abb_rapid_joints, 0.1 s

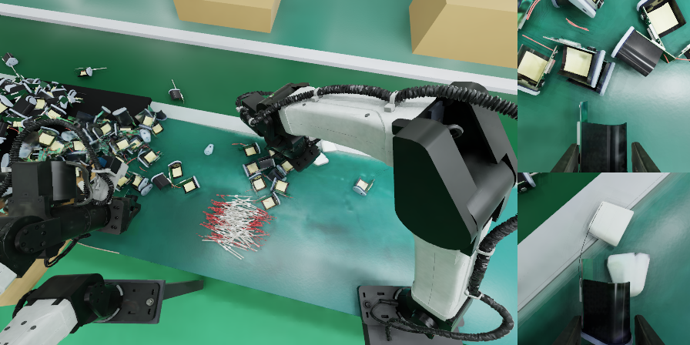R joints 42 126 92 -63 29 98, 340 -118 40, 23 -43 -87, -82 -57 6, 41. L joints 3 48 22 -38 5 11, 193 304 54, 43 -7 -90, -16 -99 1, 41. Camera 55 -5 557, 41 1 -91, 1 -100 -1
T_ROB_R: MoveAbsJ [41.6,125.8,91.7,-63.4,28.7,97.8], vmax, fine, tool0;
T_ROB_R: g_MoveTo 40.7;
T_ROB_L: MoveAbsJ [2.9,48.1,21.6,-38.2,5.4,10.7], vmax, fine, tool0;
T_ROB_L: g_MoveTo 40.7;

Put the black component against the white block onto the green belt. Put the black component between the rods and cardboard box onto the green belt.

T_ROB_R: MoveAbsJ [41.7,123.4,93.8,-65.2,28.4,97.8], vmax, fine, tool0;
T_ROB_R: g_MoveTo 35.4;
T_ROB_L: MoveAbsJ [2.9,47.6,22.7,-37.8,5.5,10.7], vmax, fine, tool0;
T_ROB_L: g_MoveTo 35.4;
